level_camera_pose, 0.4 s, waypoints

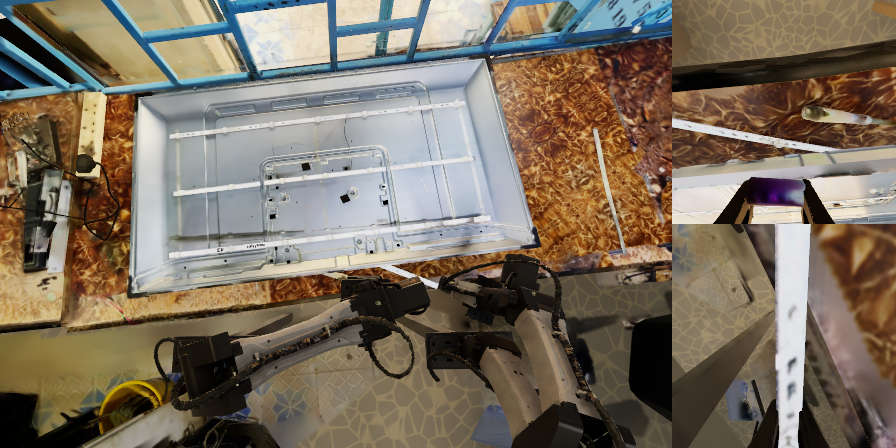R 309 859 -19, -21 98 6, 36 2 93, 14. L 44 766 13, -4 96 28, -100 -4 -1, 32. Camera 866, -2 98 20, 100 2 0
R577715245479598506536502593014 L511691253496596528400496499032

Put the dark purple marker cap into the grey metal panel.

R577715245479598507536502593000 L511687253498596529400498499000
